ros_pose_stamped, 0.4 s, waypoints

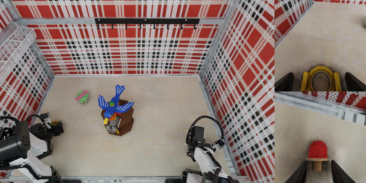R 154 -434 22, 15 -59 -79, -97 -25 0, 42. L 333 431 22, 86 21 -46, 23 -97 0, 84. Camera -124 -61 876, 64 -1 -77, -1 -100 1
right_pose: {position: {x: 0.1539, y: -0.4345, z: 0.0219}, orientation: {x: 0.749, y: -0.579, z: 0.254, w: 0.199}}
right_gripper: {position: 0.0421}
left_pose: {position: {x: 0.3331, y: 0.4310, z: 0.0216}, orientation: {x: -0.850, y: -0.100, z: -0.514, w: 0.061}}
left_gripper: {position: 0.0841}

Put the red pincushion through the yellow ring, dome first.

right_pose: {position: {x: 0.1538, y: -0.4337, z: 0.0224}, orientation: {x: 0.748, y: -0.581, z: 0.255, w: 0.196}}
right_gripper: {position: 0.0369}
left_pose: {position: {x: 0.3331, y: 0.4310, z: 0.0216}, orientation: {x: -0.850, y: -0.100, z: -0.514, w: 0.060}}
left_gripper: {position: 0.0804}
